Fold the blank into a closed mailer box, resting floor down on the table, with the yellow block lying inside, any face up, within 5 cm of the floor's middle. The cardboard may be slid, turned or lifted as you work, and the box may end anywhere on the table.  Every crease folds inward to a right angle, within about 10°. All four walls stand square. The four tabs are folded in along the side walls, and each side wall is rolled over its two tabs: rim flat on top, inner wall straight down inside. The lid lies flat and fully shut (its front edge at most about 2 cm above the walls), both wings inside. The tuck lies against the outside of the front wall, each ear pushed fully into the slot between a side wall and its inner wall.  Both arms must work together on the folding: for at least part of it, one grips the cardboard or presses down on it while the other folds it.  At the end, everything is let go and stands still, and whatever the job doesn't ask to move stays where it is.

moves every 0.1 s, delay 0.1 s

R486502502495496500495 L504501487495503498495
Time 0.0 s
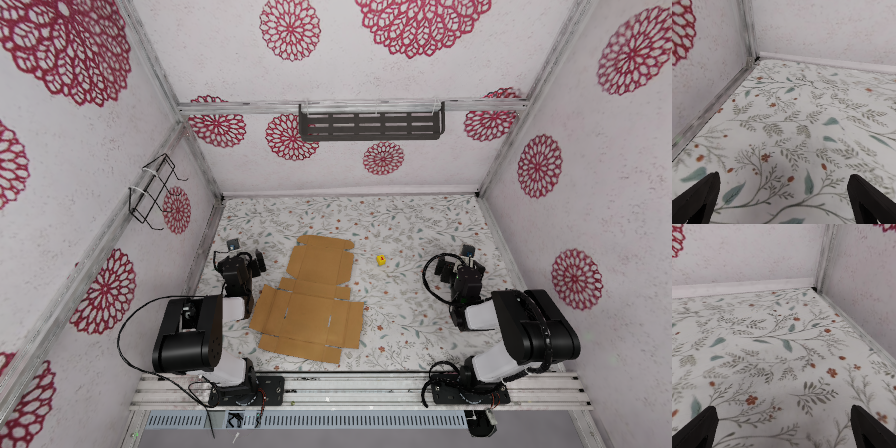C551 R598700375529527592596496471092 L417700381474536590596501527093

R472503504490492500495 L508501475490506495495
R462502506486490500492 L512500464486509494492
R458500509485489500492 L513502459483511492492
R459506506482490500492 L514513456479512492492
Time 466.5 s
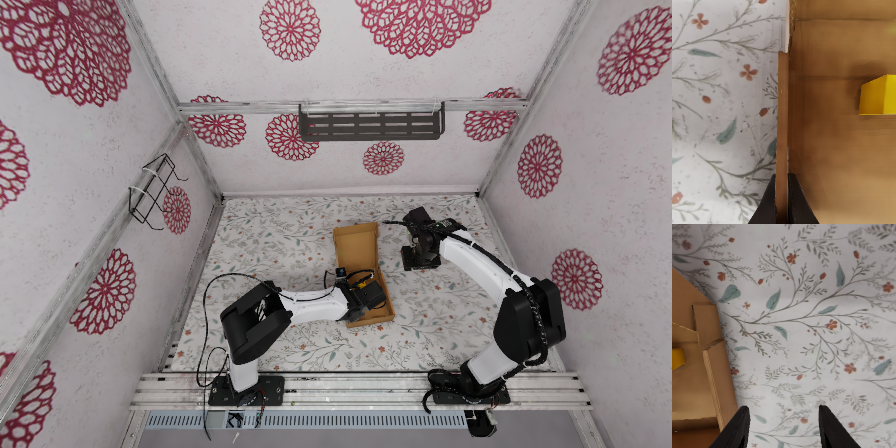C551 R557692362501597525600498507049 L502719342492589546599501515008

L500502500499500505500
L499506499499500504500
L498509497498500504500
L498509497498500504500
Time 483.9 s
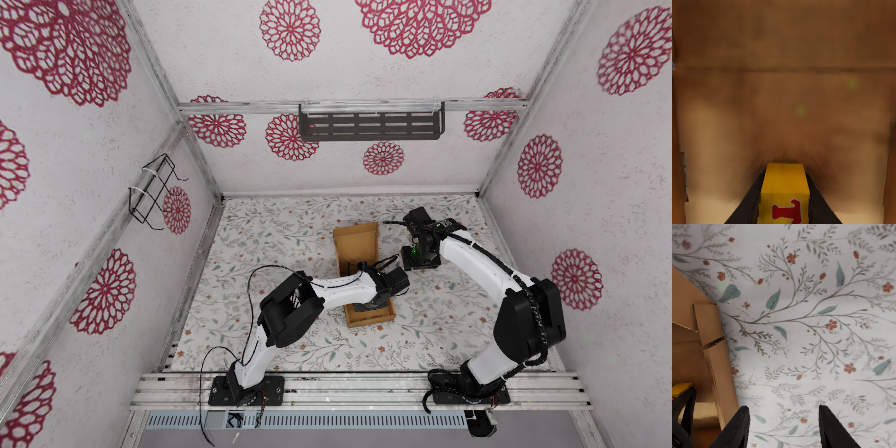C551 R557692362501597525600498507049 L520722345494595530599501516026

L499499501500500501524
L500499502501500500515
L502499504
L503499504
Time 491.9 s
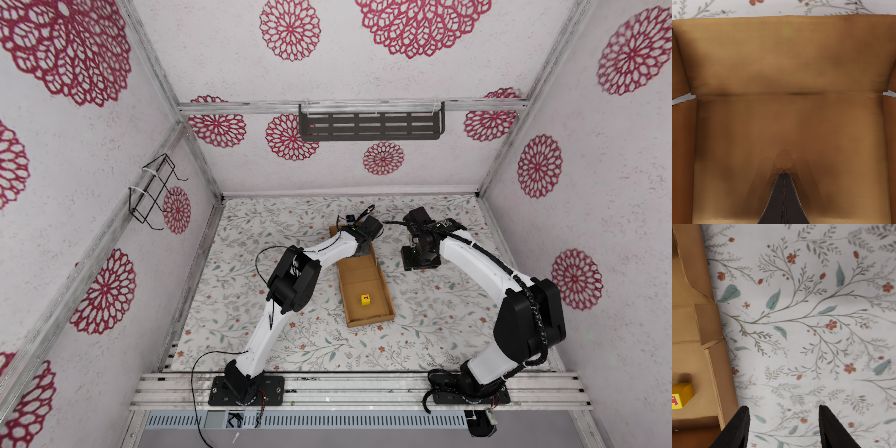C551 R557692362501597525600498507049 L511722399492585552599501513000

L496505514503498501500
L496504514504498501500
L496505514504498501500
L496504514504498501500
L496504514504498501500
L496504514504498501500
L496505514504498501500
L496504514504498501500
L496504513504498501500
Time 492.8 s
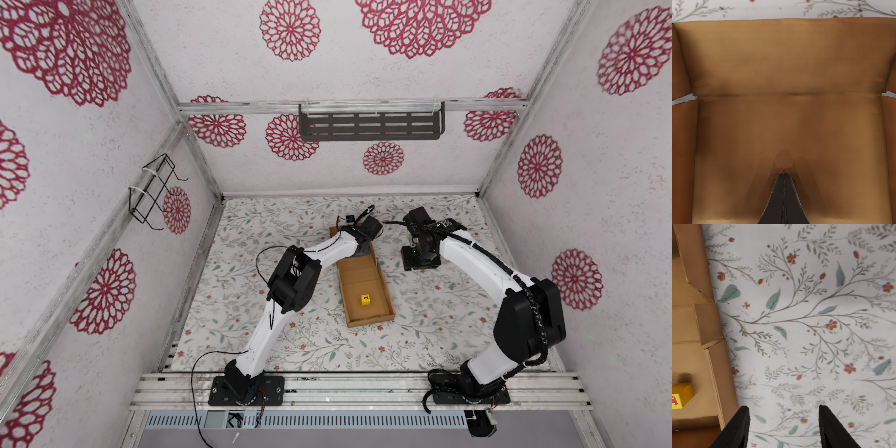C551 R557692362501597525600498507049 L511722399492585551599501513000

L496504513503498501500
L496504513503498501500
L496504512503498501500
L495504511503498501500
L496504510503498501500
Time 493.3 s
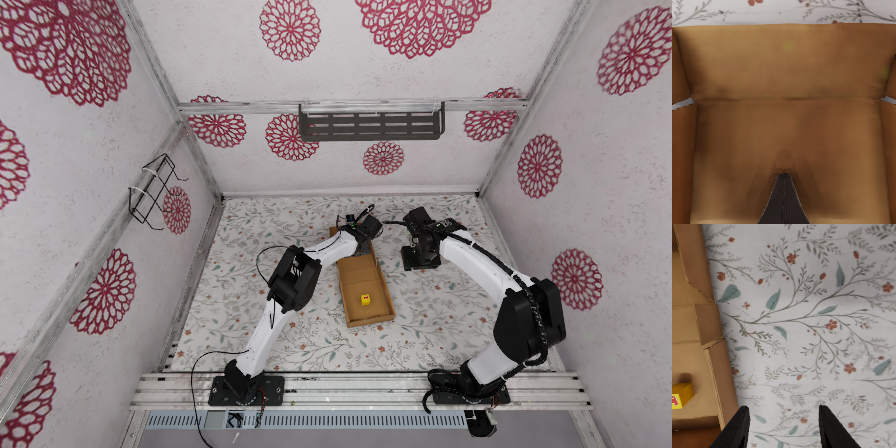C551 R557692362501597525600498507049 L511722400492585552599501514000

L496504510503498501500
L496505510503498501500
L496504510503498501500
L496504510503498501500
L496504510503498501500
L496504510503498501500
L496504510503498501500
L496504509503498501500
L496504507
L496504504
L496504502
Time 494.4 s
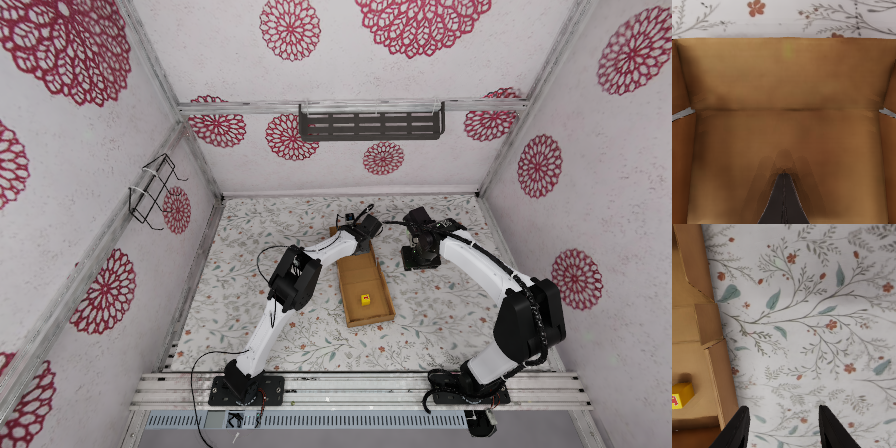C551 R557692362501597525600498507049 L511722402492584554599500515000

L496504501
L496504501
L497504501
L497504501
L497504500
L497505500
L497504500
L497504500
L497504500
L495498499498500499500
L494491497496500496500
L493485495495500493500
L492479493493501491500
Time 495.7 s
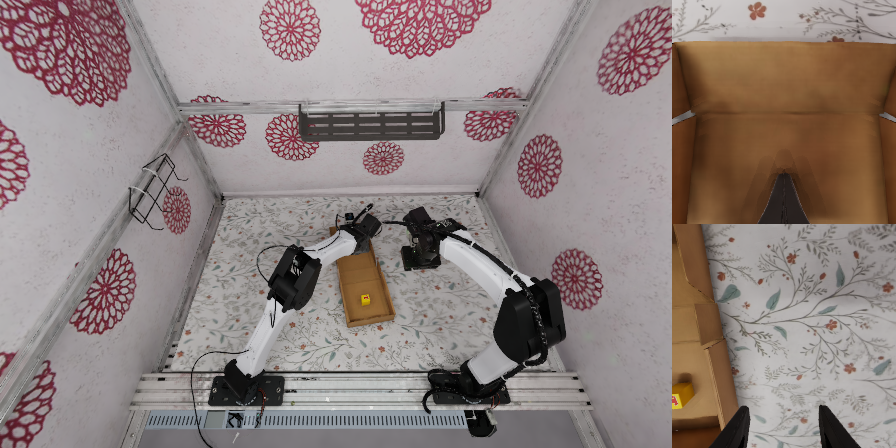C551 R557692362501597525600498507049 L511722402493584554599498515000

L490479489493501489500
L491478485493502487500
L494477483494503484500
L499476485496504482500
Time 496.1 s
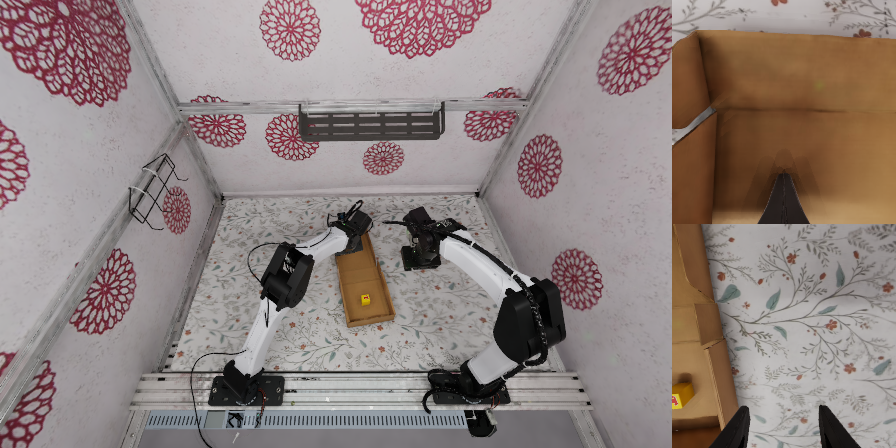C551 R557692362501597525600498507049 L506722400499589546598493516000

L502475488497504481500
L504474489498504480500
L505473490499504480500
L505473491499504482500
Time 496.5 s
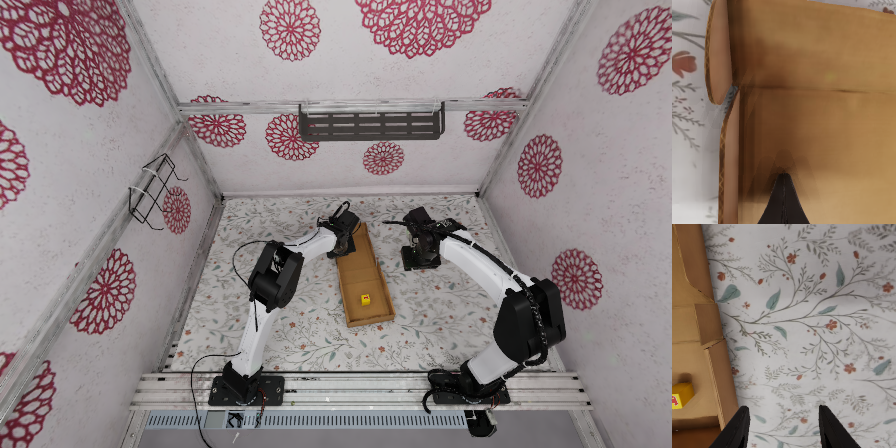C551 R557692362501597525600498507049 L502722396512591539597481517000

L507472493500503484500
L508471495501503484500
L507471493501503484500
L505471493501503484500
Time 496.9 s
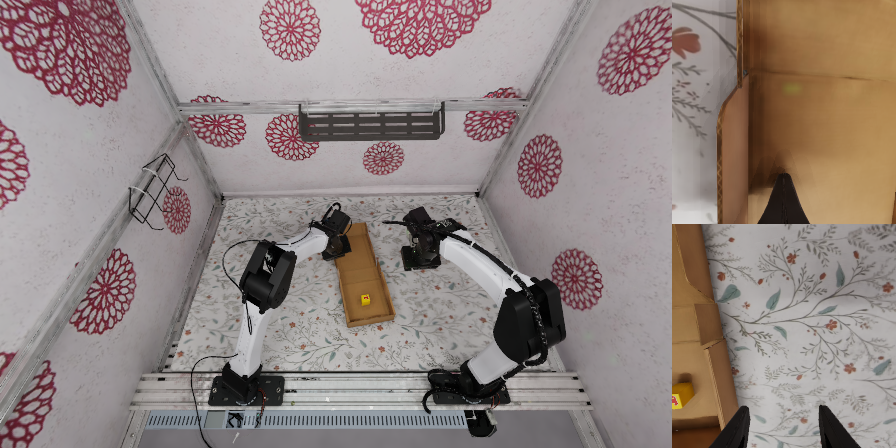C551 R557692362501597525600498507049 L501722394522591534594471517000

L506471496502503487500
L508472499504502490500
L509473500505502493500
L509474499505502494500
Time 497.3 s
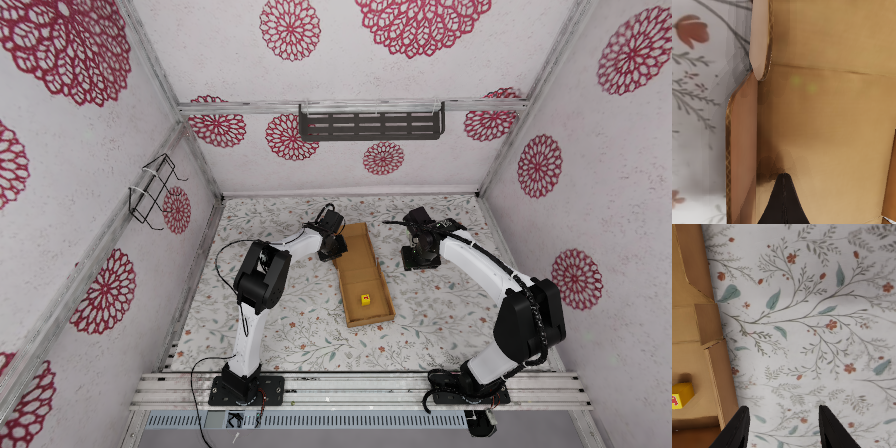C551 R557692362501597525600498507049 L500721393529590532592464518000

L508473500505502494500
L508473500505502495500
L508473500505501495500
L507473500505501495500
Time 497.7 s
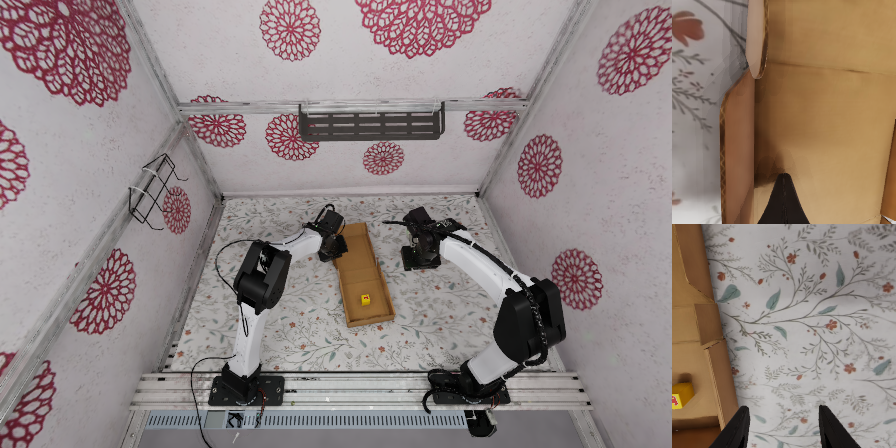C551 R557692362501597525600498507049 L500721392530590532592464517000

L507473500505501495500
L507473500505501495500
L507473500505501495500
L507473500505501495500
L507475500504501496500
L506482500503501497500
L505493499
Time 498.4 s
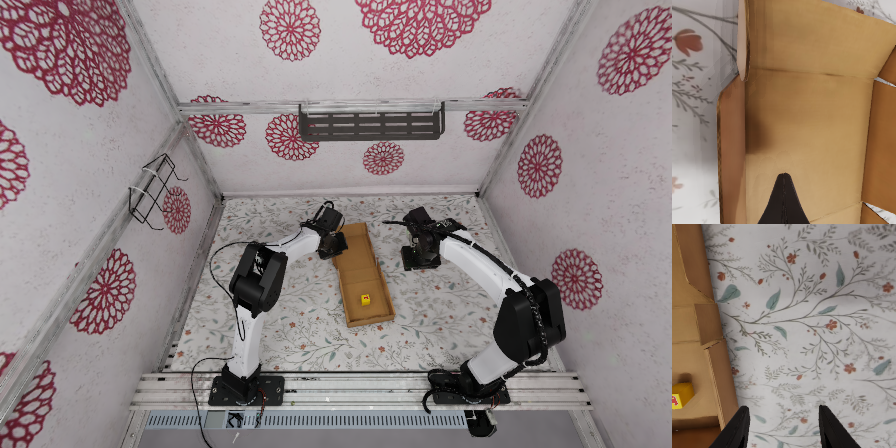C551 R557692362501597525600498507049 L501715393533588535590460515000

L503500499
L503501498
L503501499
L503501498
L503501499
L503501499
L502501499
L503501499
L503501498
L503501498
R495500505500499502500 L503501499
R482501518500499507500 L503501499
R464503537500498513500 L503501499
R446506557501497520500 L503501499
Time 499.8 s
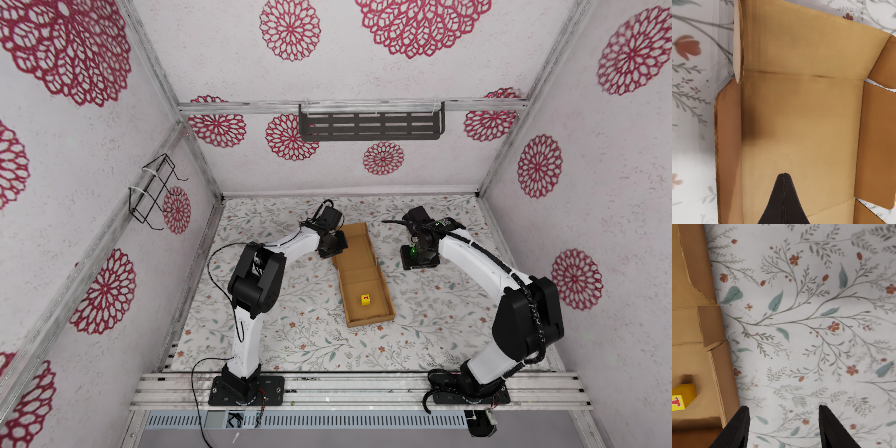C551 R555692365498597524600500507049 L501714393533587536590459515000

R435509568501496525500 L503501499
R431512568501495528500 L502501499
R434512562501494528500
R444510550501494526500
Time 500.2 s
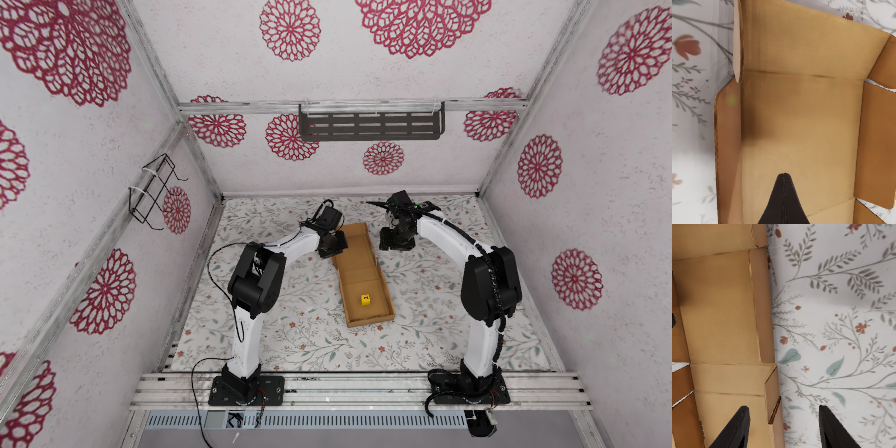C551 R537698385478595524597520511049 L501714393533587536590459515000

R459505535501496520500
R476499520501497513500
R488495511501499508500
R494494507501499506500
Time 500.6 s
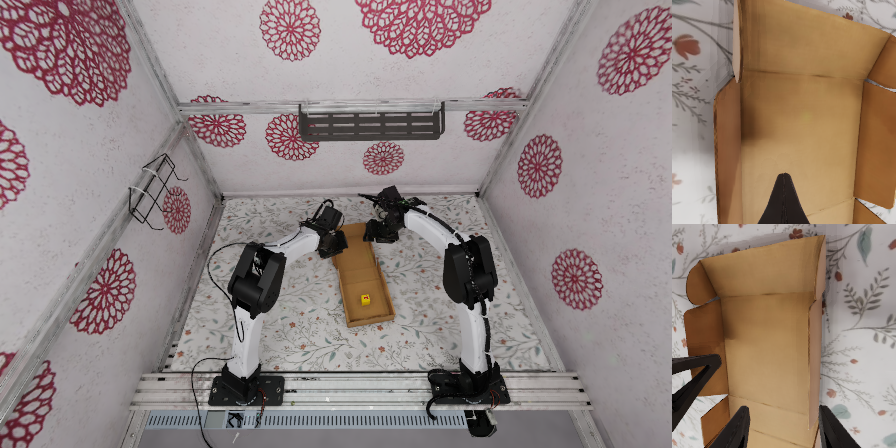C551 R526701394462590522592536514049 L502714393533587536590459515000

R496497506501500504500
R497498506501500503500
R498498506
R498498506
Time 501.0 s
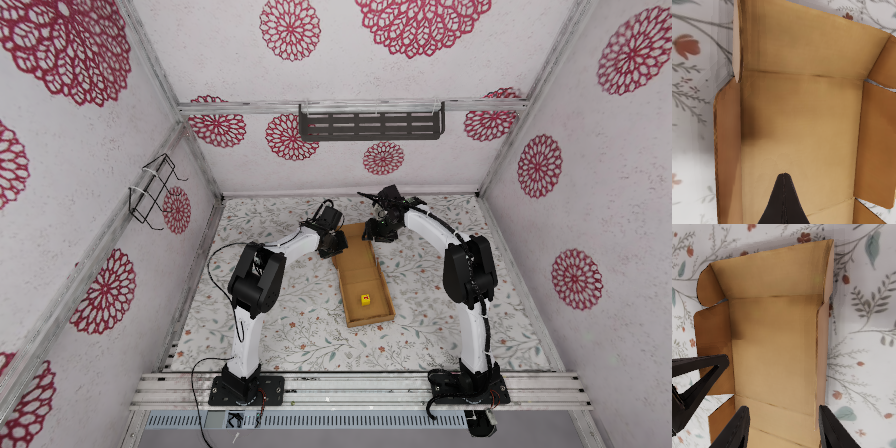C551 R525700395460589522591538515049 L502714393533587536590459515000

R498498506
R498498506
R498498506
R498498506
R499499505
R500501504
R500502502
R500502501
